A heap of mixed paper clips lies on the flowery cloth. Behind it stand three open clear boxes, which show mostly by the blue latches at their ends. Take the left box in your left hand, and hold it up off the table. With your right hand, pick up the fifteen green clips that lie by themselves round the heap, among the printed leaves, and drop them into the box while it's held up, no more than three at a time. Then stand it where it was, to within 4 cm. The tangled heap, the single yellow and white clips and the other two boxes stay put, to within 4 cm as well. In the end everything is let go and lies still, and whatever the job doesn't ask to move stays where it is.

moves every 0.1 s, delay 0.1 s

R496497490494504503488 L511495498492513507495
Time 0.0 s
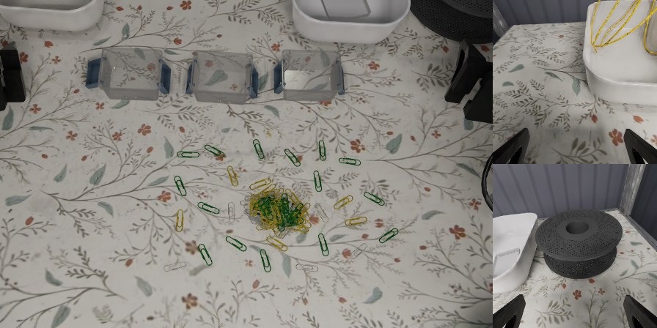C569 R584651348506531595599511490093 L420667353492546588600508505093

R491494479487508507488 L521489496485527514495
R483492462477514512473 L534480490480544518490
R480496451469520516478 L542476482477555519492
R480512442460525518468 L549488467475562516490
R484530432453529519478 L555501453472567511494
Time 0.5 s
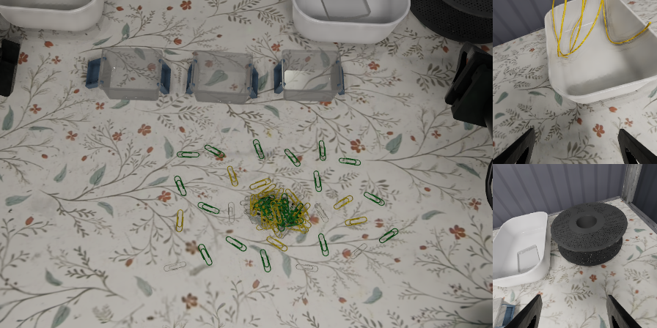C569 R574643340507544590596522482055 L427658355514559580591524467080

R487540424449530518476 L556507449475568502500
R489538420450531516486 L555505450478568494500
R487535420452532515493 L551510459483561486500
R486532421453531515500 L547510465486554480500
R483531422454531516500 L539510474490542477500
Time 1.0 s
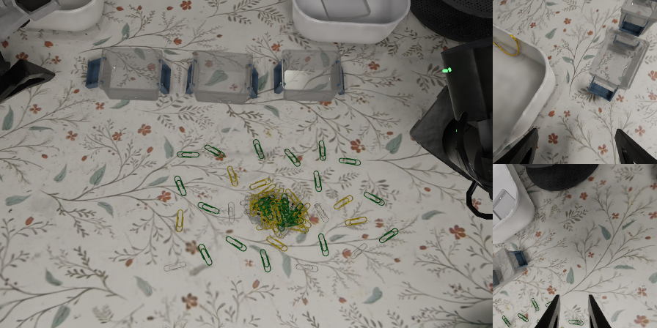C569 R562652320510585551579524444026 L444659347556575534539513409076

R480530425455530517500 L533506482494534476500
R480530435463525514500 L526502486496524478500
R482529445470519512500 L520499490497517480500
R488523460480513507500 L515494491497510484500
R495521469486508503500 L511491491497506488500
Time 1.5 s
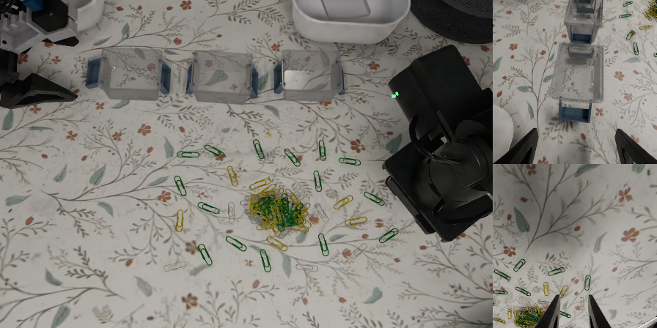C569 R554664301500599511556509418026 L453666346576565506506503400076

R498512479491504501500 L508489491497503490500
R500506486494503500500 L507489492496502492500
R502503488494502499500 L506490493496501492500
R503503488494501498500 L506490493495500492500
R504503487494500498500 L505493494496500493500
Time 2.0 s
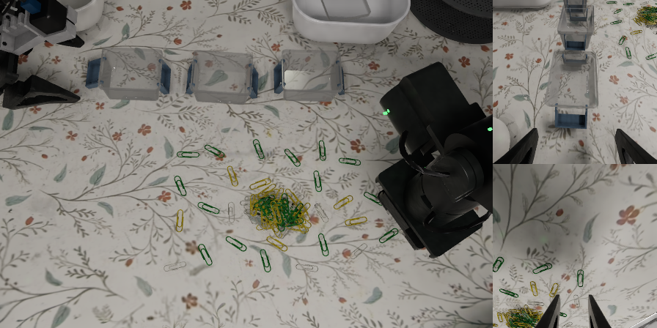C569 R552667298497600506552507415026 L454665345579561504502504400076

R504503487494500498500 L503496495496500495500
R504502487494500498500 L501498497498500497500
R504502489495500498500
R504501492496500498500
R503501495
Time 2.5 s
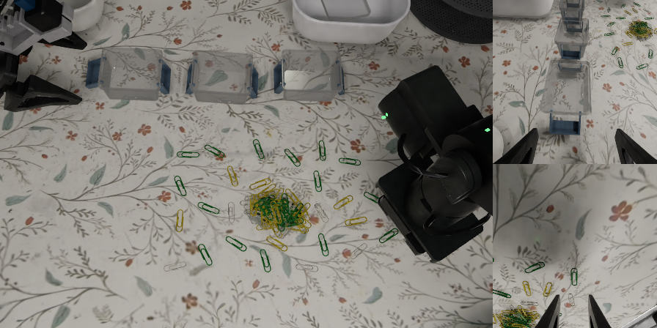C569 R553668295498600503552503414026 L455664344582557502502500400076

R501500497
hold
hold
hold
hold
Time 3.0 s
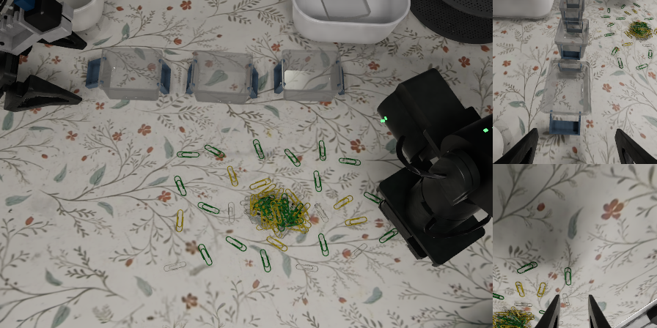C569 R553668294499600501552501414026 L455664344582557502502500400076

L497503508
L494505516
L498513516
L503520510
L513520501
L521519500
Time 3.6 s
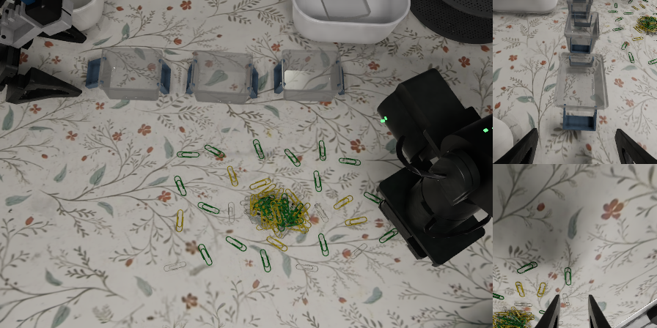C569 R553668294499600501552501414026 L454667348582557502502501400076

L525514499
L525510500
L518505502
L513503502
L508501502
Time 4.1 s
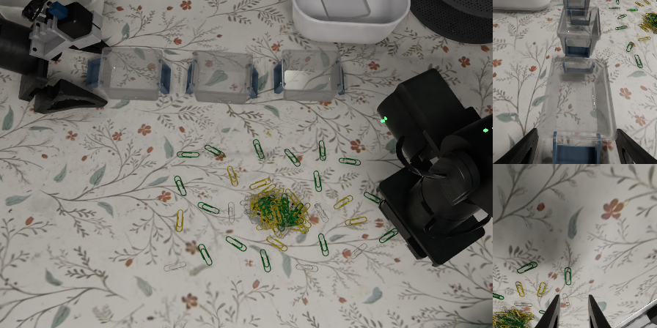C569 R553668294499600501552501414026 L461672347582557501501500400076

L505500501
L504499501
L504499500
L504499500
L504499499
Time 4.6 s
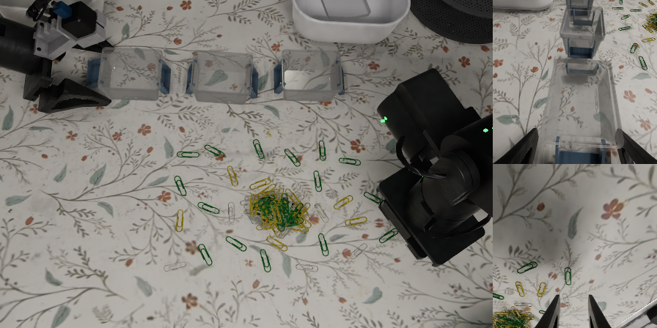C569 R553668294499600501552501414026 L462672348582557502502500400076

L503498499
L502498500
L500497501
L500497501
L499497501
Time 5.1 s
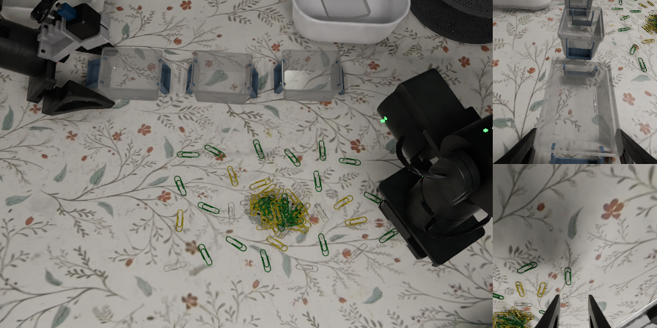C569 R553668294499600501552501414026 L463673347582557501502499400076

L499497501
L500498501
hold
hold
L499500500500500501460
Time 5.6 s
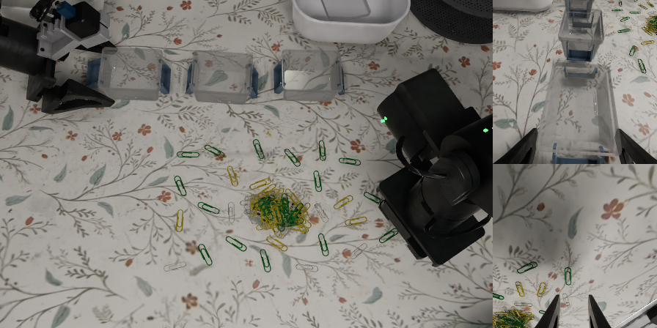C569 R553668294499600501552501414026 L463672347582557502502500400076

L499500500500500501460
L499500500500500501460
L499500501500500501460
L500500501500500501460
L500501501500500501460
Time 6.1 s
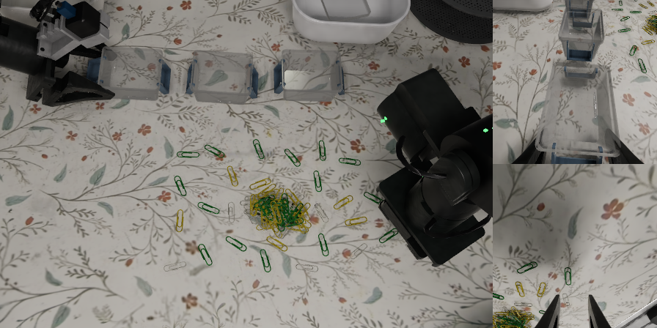C569 R553668294499600501552501414026 L463672347582557502502500400056

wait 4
R499502503 L498488498500498500490
R497505505 L496476494500497500490
R497508505 L498465477500494500490
R498511504499499500500 L500461459499493499490
R499513502 L507472445497491498490
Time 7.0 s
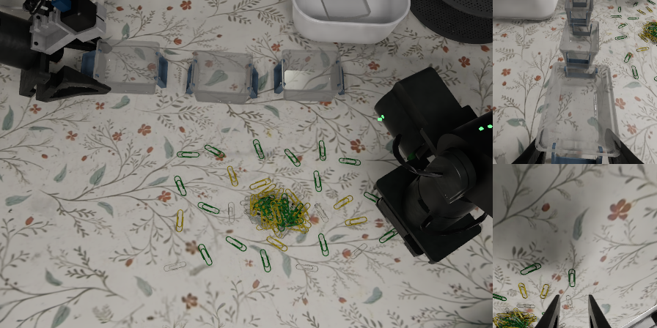C569 R552669295499600501552502415026 L463664344581559506505502400056

R500515500 L514483444498491498490
R501515498 L526496448498491498490
R501513498 L533501455499490498490
R501511499 L543503470500489498490
R501511498 L550503481501487497490
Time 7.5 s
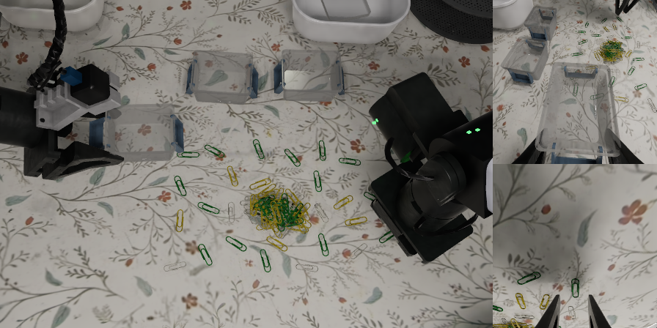C569 R552673296498600502552502415026 L473658315579560510513499401056

R501511498 L548501498501486497490
R501510497 L543500509502486497490
R501509497 L531497519503487496490
R502509497 L522498519503489496490
R502508496 L511501516502492497490
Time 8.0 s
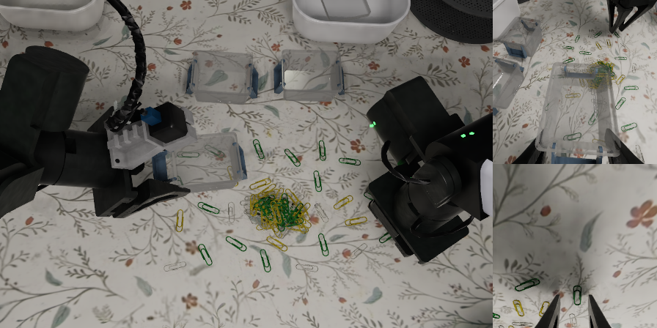C569 R552675297498600502552503415026 L488659311578560517521499402056

R502507496 L506501512502494498490
R502506496 L503500510502496498490
R502505496 L503501508502498498490
R502505496 L503501506502499498490
R502505496 L503500506503500498490
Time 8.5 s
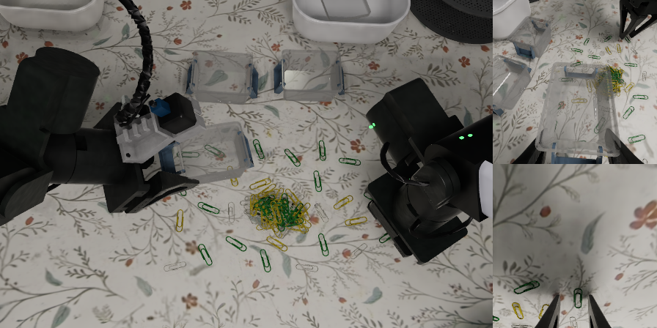C569 R552675297498600503552503415026 L490659313577560521527499404056

R502504496 L503500505502500498490
R501502497 L502500503
R501501498
R501501499
R501501498
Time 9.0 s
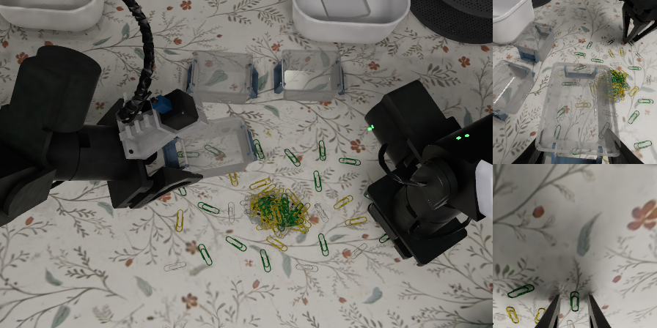C569 R552676296499600501552502415026 L491659314578558523527501404056

R500501498
R500501498
R501501498
R501501498
R501501498
R501501498
R501501498
R501503498
R500504498
R500504498
R501504498
R501504499
R501504498
R500504498
R500504498
R501504498
R501504498
R501504498
R501504498
R501504498
R501504498
R500504498
R501505498499499500473
R501506498499499500473
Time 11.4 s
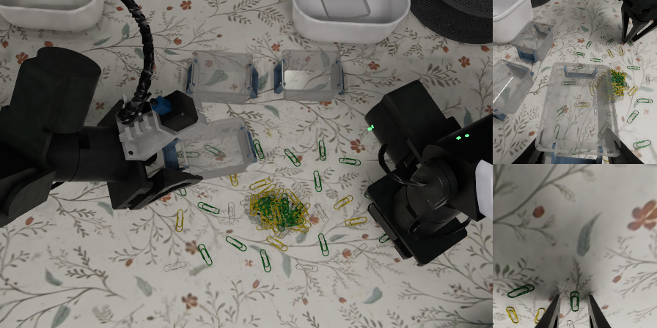C569 R552676296499600501552502415017 L490659314578558522527500404056

R501505498499499500491
R500505498499500500494
R498481499500497503494
R496457500501494506494
R487433503502489514494
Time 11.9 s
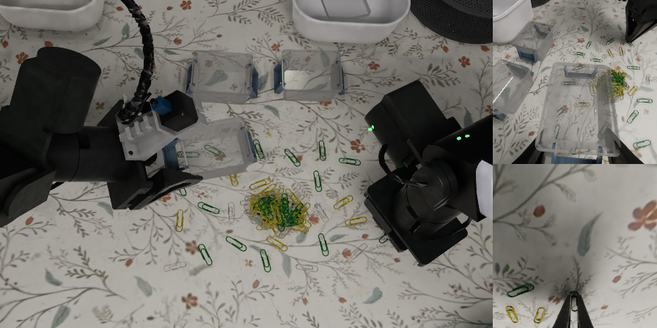C569 R552675296498600501554502416006 L490659314578558522527500404056

R479416507504485520494
R468420506502481523494
R459428502500478523494
R445443505499477524494
R436452509500478525494
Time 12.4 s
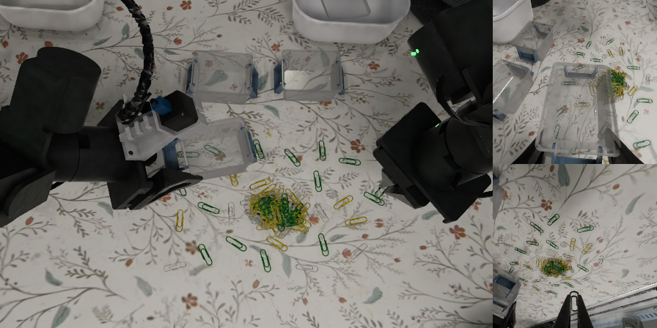C569 R542647303474596508565523427006 L490659314578558522527500404056

R426469513500479524494
R421478518502481523494
R420492523503488518494
R422500527504493514494
R433505526505498511494
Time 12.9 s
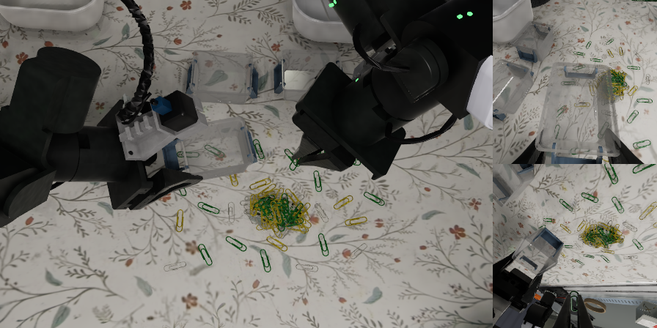C569 R516644308456590496575534443006 L490659314578558522527500404056

R443506525505501509494
R463497519504502508494
R476488516505503508494
R485482512505502507494
R488481510504502506494
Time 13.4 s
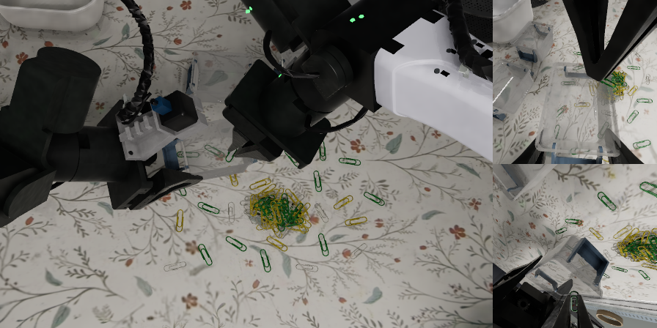C569 R502651313453588496574537444006 L490659314578558522527500404056

R490482508504501506494
R490482507504501505494
R492486505503500505494
R495489502502500504494
R497492500
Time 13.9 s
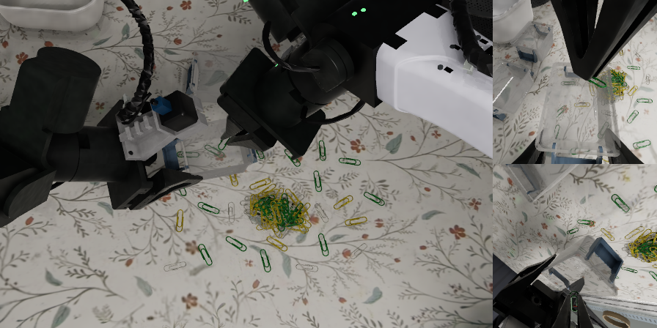C569 R500648315450587498572540444006 L490659314578558522527500404056

R498494499
R499494499
R499495499
R499497500
R500499500
